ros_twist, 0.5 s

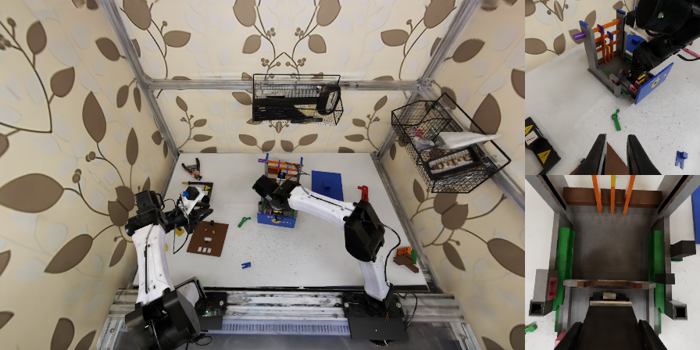R 358 11 112, 52 -8 -85, -15 -99 0, 44. L 247 265 242, 57 -70 -43, -78 -63 0, 20. Camera -127 70 889, 63 1 -78, 1 -100 -1

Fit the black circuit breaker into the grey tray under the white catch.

right_twist: {linear: {x: 0.000, y: -0.001, z: -0.005}, angular: {x: 0.00, y: 0.00, z: 0.01}}
right_gripper: {position: 0.000}
left_twist: {linear: {x: 0.000, y: 0.000, z: 0.000}, angular: {x: 0.00, y: 0.00, z: 0.00}}
left_gripper: {position: 0.020}
